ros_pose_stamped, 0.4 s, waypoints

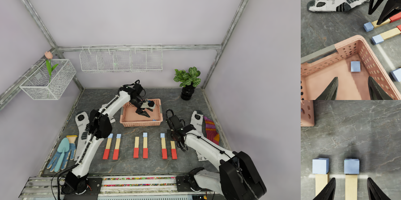R 256 -212 51, 37 1 -93, 0 -100 -1, 52. L 401 -65 99, -25 -69 -68, -92 39 -5, 50. Camera -50 -63 790, 64 -1 -77, -2 -100 0
right_pose: {position: {x: 0.2557, y: -0.2124, z: 0.0513}, orientation: {x: -0.982, y: 0.000, z: -0.188, w: 0.005}}
right_gripper: {position: 0.0520}
left_pose: {position: {x: 0.4013, y: -0.0655, z: 0.0989}, orientation: {x: 0.495, y: -0.771, z: 0.240, w: 0.319}}
left_gripper: {position: 0.0497}

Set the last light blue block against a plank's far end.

right_pose: {position: {x: 0.2656, y: -0.2132, z: 0.0583}, orientation: {x: -0.978, y: 0.005, z: -0.207, w: 0.004}}
left_pose: {position: {x: 0.3978, y: -0.0631, z: 0.0889}, orientation: {x: 0.501, y: -0.763, z: 0.227, w: 0.339}}
left_gripper: {position: 0.0498}
